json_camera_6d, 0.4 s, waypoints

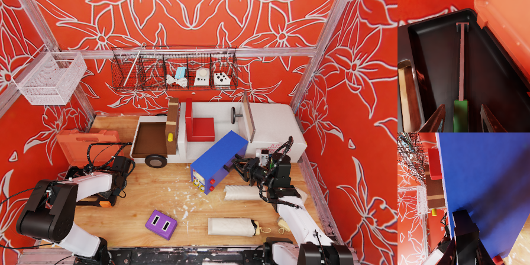R 143 122 806, -73 -28 63, 22 77 60, 21. L -427 230 906, -68 21 70, 41 -69 60, 42. Camera 874, -1 -65 -76
{"right": {"position": [0.143, 0.122, 0.806], "rotation": [0.652, -0.569, 0.501, 0.215, 0.773, 0.597], "gripper": 0.021}, "left": {"position": [-0.427, 0.230, 0.906], "rotation": [-0.611, -0.694, -0.381, 0.408, -0.689, 0.599], "gripper": 0.042}}

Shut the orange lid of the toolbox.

{"right": {"position": [0.143, 0.122, 0.806], "rotation": [0.652, -0.569, 0.501, 0.215, 0.773, 0.597], "gripper": 0.000}, "left": {"position": [-0.423, 0.219, 0.870], "rotation": [-0.610, -0.694, -0.383, 0.404, -0.688, 0.603], "gripper": 0.046}}
